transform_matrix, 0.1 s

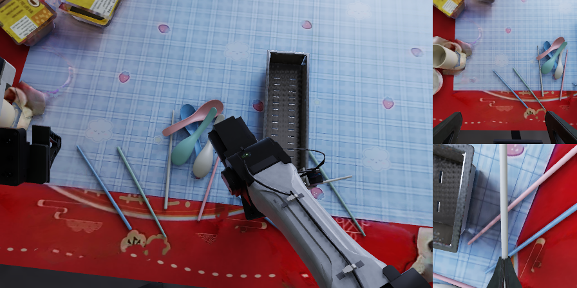R 276 -73 50, 4 -18 -98, -95 -32 2, 3. L 270 279 306, 47 1 -88, 0 -100 -2, 92. Camera 153 -3 754, 30 4 -95, 11 -99 -1
right matrix: 0.314 -0.948 0.042 0.276 -0.931 -0.317 -0.179 -0.073 0.183 0.017 -0.983 0.050; gripper: 0.003
left matrix: 0.881 0.000 0.473 0.270 -0.007 -1.000 0.014 0.279 0.473 -0.016 -0.881 0.306; gripper: 0.092

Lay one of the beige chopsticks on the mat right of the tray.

right matrix: 0.303 -0.946 0.111 0.285 -0.941 -0.316 -0.124 -0.066 0.152 -0.067 -0.986 0.104; gripper: 0.000
